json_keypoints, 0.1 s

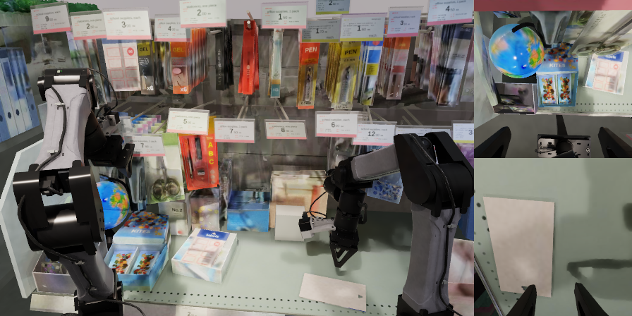R 267 -197 65, -7 10 -99, 99 -13 -8, 41. L 194 357 319, 47 0 -88, 2 -100 2, 92. Camera -484 -8 642, 92 9 -38, 10 -99 0
{"right": {"points": [275.0, -209.7, 184.1, 236.6, -193.4, 67.6, 296.5, -201.5, 62.5]}, "left": {"points": [137.6, 357.1, 424.9, 194.6, 300.6, 319.6, 192.4, 412.6, 317.9]}}

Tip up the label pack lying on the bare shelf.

{"right": {"points": [278.3, -210.8, 181.6, 232.7, -196.6, 67.4, 292.2, -202.0, 58.9]}}
